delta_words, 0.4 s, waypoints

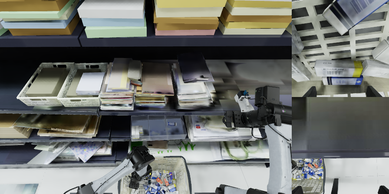R 394 584 356, 0 89 46, 100 0 -2, 95. L -101 1275 253, -26 96 3, -13 0 -99, 65. Camera 882, 0 76 65, 100 0 0

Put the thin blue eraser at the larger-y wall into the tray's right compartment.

R right 0 L left 8 near 14 tipnear 3 close 1
